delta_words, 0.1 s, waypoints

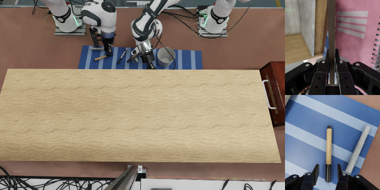R -244 982 641, -23 97 -9, -36 0 93, 40. L 66 942 415, 28 50 -82, -16 87 47, 10. Camera 1034, -1 95 32, 100 1 0

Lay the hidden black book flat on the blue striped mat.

R left 1 tipaway 0 open 1 L right 3 up 1 away 1 tipaway 0 close 10
